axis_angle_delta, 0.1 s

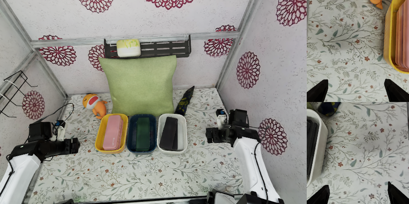R 282 -371 156, 50 1 -87, 0 -100 -1, 85. L 274 345 154, 48 0 -88, 1 -100 0, 86. Camera -60 -60 832, 65 -2 -76, -6 -100 -3

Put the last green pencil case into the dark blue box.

done
